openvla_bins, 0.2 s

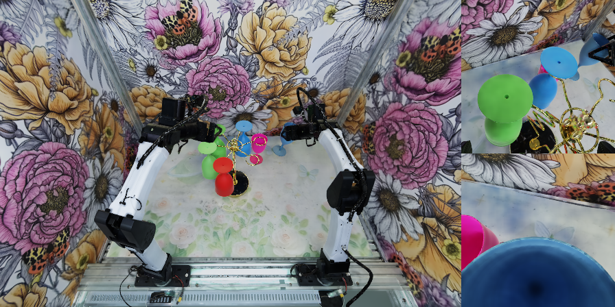R 284 -95 935, -32 -1 95, 94 -14 31, 80. L -80 -94 731, 55 -16 82, 83 24 -51, 93. Camera 878, 0 -65 -76

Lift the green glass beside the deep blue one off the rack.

117 134 143 131 135 120 107 123 124 136 132 121 143 255
